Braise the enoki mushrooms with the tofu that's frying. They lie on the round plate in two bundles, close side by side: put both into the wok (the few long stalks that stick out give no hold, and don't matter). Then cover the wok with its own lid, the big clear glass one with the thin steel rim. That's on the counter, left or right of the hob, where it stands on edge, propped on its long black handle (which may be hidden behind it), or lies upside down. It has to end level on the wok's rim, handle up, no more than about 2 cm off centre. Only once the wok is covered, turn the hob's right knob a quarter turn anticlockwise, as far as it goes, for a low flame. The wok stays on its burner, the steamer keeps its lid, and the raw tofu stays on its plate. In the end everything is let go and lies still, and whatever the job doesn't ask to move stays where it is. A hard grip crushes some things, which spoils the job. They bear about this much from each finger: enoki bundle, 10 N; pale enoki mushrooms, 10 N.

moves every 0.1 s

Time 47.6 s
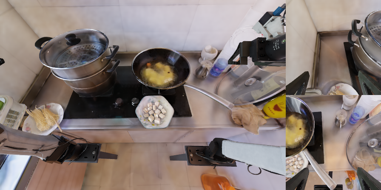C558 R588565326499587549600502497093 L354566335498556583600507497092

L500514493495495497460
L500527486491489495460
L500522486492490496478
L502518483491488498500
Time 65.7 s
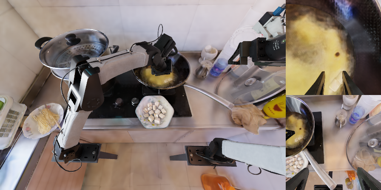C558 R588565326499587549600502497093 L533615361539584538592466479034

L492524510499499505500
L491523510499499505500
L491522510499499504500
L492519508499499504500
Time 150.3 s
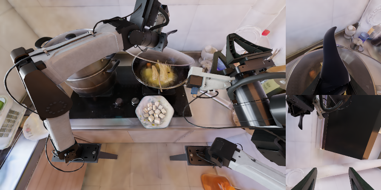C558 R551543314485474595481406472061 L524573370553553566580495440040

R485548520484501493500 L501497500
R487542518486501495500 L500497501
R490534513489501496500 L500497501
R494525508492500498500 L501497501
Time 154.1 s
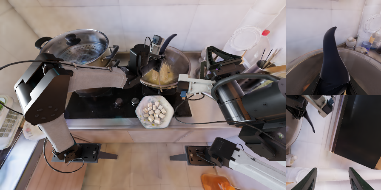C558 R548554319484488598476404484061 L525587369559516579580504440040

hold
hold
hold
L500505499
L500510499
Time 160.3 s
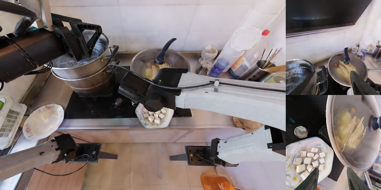C558 R508600316508578562564448556055 L467533326546513588588504453064

R464518493486520519500
R465518495486520518500
R466519497486520517500
R468520501486521515500
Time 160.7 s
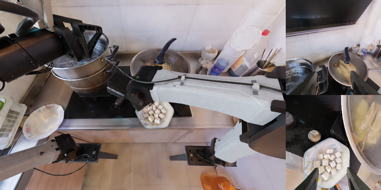C558 R499607314509587548580465549055 L467534326546514588588504453064

R470521505485521514500
R473521508486521513500
R476518508487518512500
R478514506490515511500
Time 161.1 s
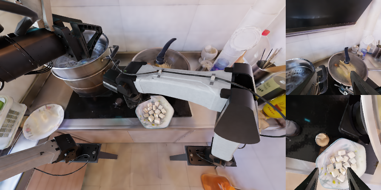C558 R493615317509594533591479536055 L467533326546514588588504453064

R484506504493510508500
R486504504495508507500
R486503506496508506500
R487505507496507505500
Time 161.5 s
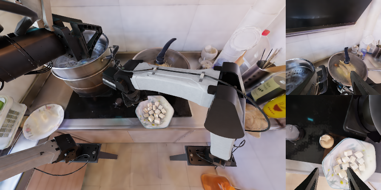C558 R490618318507596527594485529055 L467533326547513587588504453064

R488506507496507505500
R489505506496506504500
R489504507496506504500
R488504507496506505500
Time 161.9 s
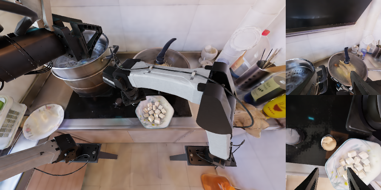C558 R488620319506597522596489525055 L467533326547513587588504453064

R490503506497504504500
R492501504499503503500
R493498503500502503500
R493497503
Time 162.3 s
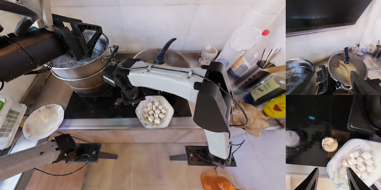C558 R488621320505598520597490522055 L467533326547513587588504453064

R493498503
R494497504
R495498503
R497499502
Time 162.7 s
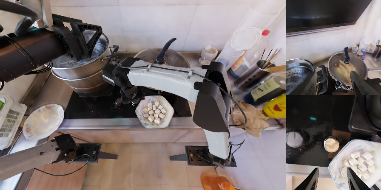C558 R487620320504598520597492522055 L467533326547513587588504453064

R498501502
R499501501
hold
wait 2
R499513508495497500500
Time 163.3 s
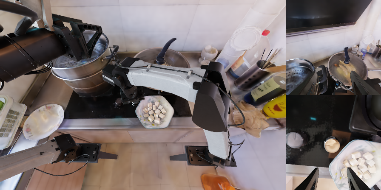C558 R486621321503598520597492521055 L467533326547513587588504453064

R498523514491495500500
R498525513490494500500
R499525508491493500500
R497519505493493501500
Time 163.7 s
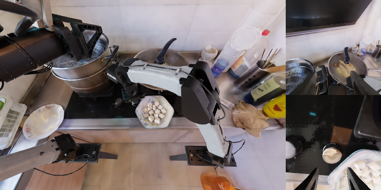C558 R486629325503599510597494524055 L467533326547513587588504453064

R497516505495494501500
R498514504496495500500
R499512502497496500500
R498510500498496501500
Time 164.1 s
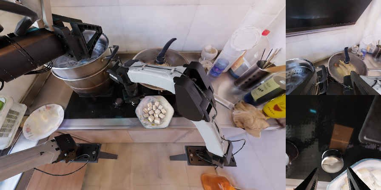C558 R486634327502600507596496527055 L467533326547513587588504453064

R498509500499497501500
R501511498499497499500
R504513496498497498500
R505516495498498497500
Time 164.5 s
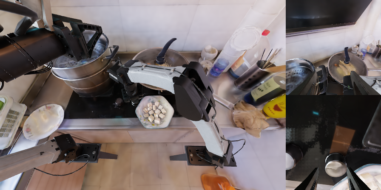C558 R484634328500600509596498527055 L467533326547513587588504453064

R507515494497498497500
R507513494497498497500
R508512494497498497500
R507511493497498497500
R507511493497498497500
R507511493497498497500
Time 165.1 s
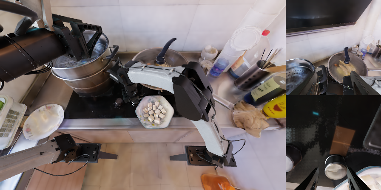C558 R484636328500600508596498528055 L467533326547513587588504453064

R507511493497498497500
R504506495498499498500
hold
hold
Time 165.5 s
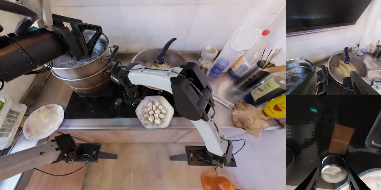C558 R486638327502600506596497529055 L467533326547513587588504453064

hold
R500499499500500499495
R501499499500500500495
R500499500500500500492
R501499500500500500492
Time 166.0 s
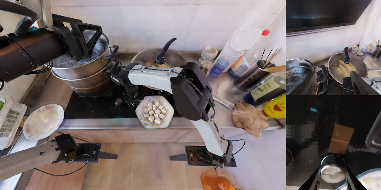C558 R486638327502600506596496529047 L467533326547513587588504453064

R499498501500500500492
R499498501500500500492
R498498501501500500495
R498498501501500500506
